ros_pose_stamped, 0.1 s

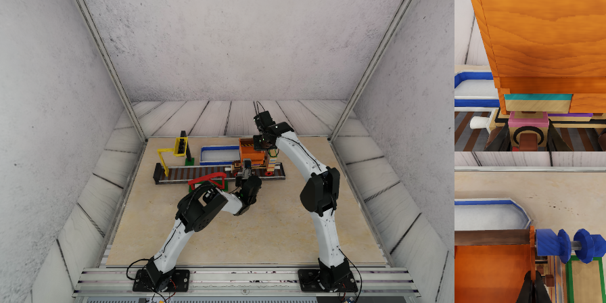R 520 -101 181, 53 3 -85, 5 -100 0, 4. L 453 -22 96, 99 5 -15, 5 -100 0, 31. Camera -125 54 880, 66 1 -75, 0 -100 -1
right_pose: {position: {x: 0.5196, y: -0.1014, z: 0.1815}, orientation: {x: -0.961, y: -0.023, z: -0.275, w: 0.008}}
right_gripper: {position: 0.0037}
left_pose: {position: {x: 0.4527, y: -0.0220, z: 0.0962}, orientation: {x: -0.757, y: -0.017, z: -0.653, w: 0.016}}
left_gripper: {position: 0.0311}

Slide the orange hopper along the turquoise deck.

right_pose: {position: {x: 0.5166, y: -0.1024, z: 0.1767}, orientation: {x: -0.964, y: -0.026, z: -0.266, w: 0.002}}
right_gripper: {position: 0.0000}
left_pose: {position: {x: 0.4533, y: -0.0218, z: 0.1034}, orientation: {x: -0.751, y: -0.023, z: -0.660, w: 0.010}}
left_gripper: {position: 0.0000}
